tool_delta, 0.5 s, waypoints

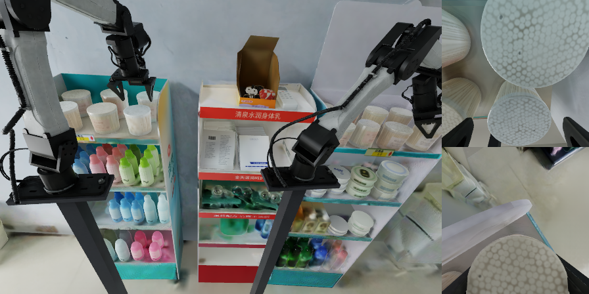R 744 330 643, 43 87 -24, -54 4 -84, 77. L -272 300 701, 4 99 14, 100 -4 -2, 93. Camera 408, 4 57 82, 100 -6 0

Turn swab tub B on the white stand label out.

R506503492496504499495 L500500500500500500501
